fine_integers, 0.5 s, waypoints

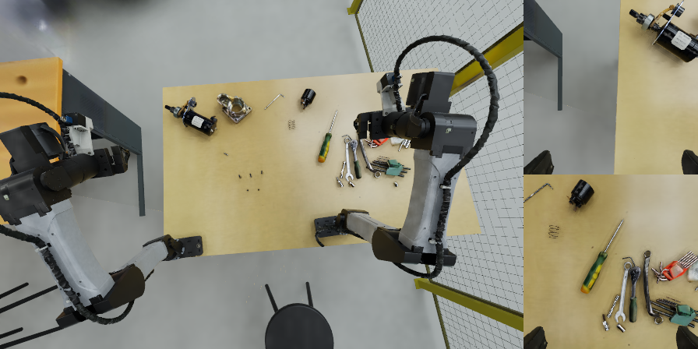R 276 -354 318, 46 0 -89, 0 -100 0, 93. L 277 355 324, 48 0 -88, -1 -100 0, 93. Camera 62 -18 915, 18 -3 -98, -14 -99 0
27567,-35433,31789,30500,94,7380,9273,27721,35540,32401,30409,-122,7833,9288

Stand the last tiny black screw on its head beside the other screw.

28209,-35484,32345,30416,-32,7877,9318,27722,35545,32401,30412,-125,7845,9300
